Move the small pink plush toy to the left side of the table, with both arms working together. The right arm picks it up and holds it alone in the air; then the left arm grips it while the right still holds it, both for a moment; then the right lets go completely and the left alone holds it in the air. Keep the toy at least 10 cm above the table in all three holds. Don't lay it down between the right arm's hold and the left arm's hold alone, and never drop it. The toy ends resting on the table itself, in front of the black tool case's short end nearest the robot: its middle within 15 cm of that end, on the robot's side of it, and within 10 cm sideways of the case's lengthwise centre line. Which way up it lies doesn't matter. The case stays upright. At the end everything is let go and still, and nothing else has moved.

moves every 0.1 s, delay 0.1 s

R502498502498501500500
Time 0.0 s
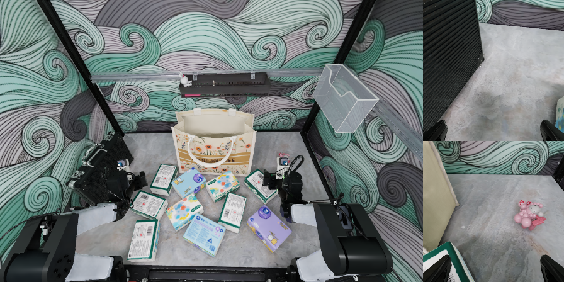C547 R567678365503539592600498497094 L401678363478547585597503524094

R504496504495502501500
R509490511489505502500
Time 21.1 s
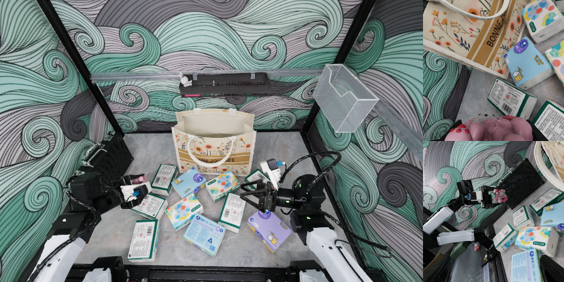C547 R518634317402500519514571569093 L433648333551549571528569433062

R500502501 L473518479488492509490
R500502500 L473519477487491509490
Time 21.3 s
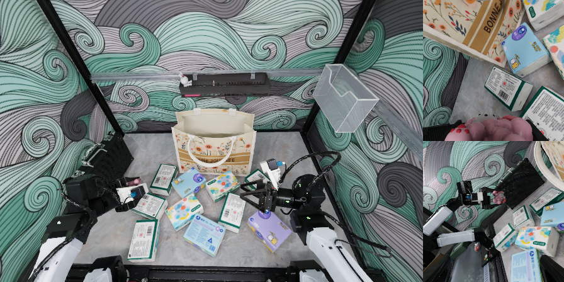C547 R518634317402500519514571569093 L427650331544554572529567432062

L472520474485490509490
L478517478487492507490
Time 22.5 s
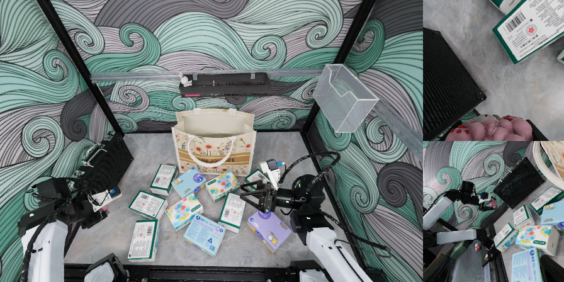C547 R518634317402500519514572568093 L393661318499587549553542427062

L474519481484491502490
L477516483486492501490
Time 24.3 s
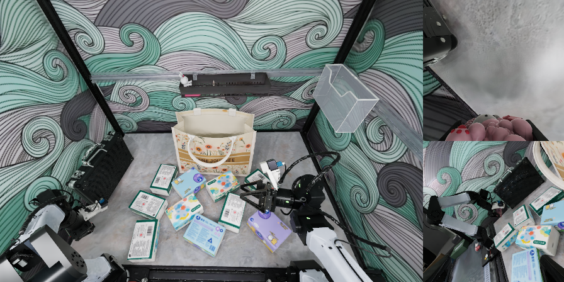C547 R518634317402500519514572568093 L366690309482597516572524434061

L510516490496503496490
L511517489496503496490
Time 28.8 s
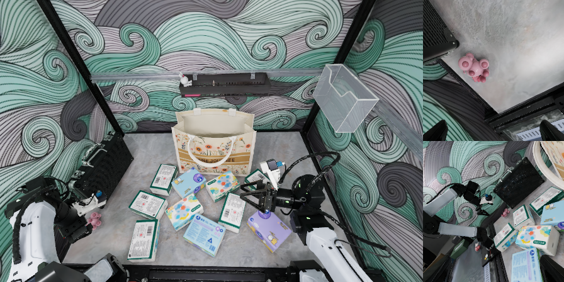C547 R518634317402500519514572568093 L378666304486598512571519432093

hold
hold
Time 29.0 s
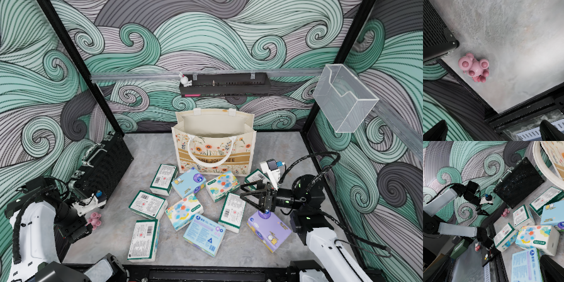C547 R518634317402500519514572568093 L378666304486598512571519432093

hold
hold
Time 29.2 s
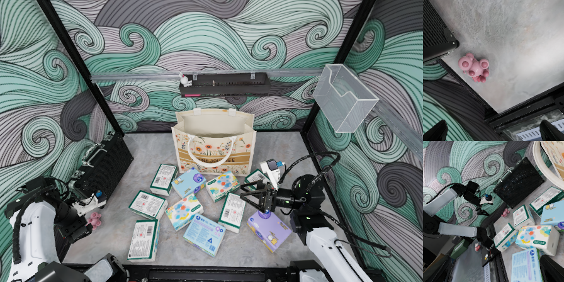C547 R518634317402500519514572568093 L378666304486598512571519432093

done
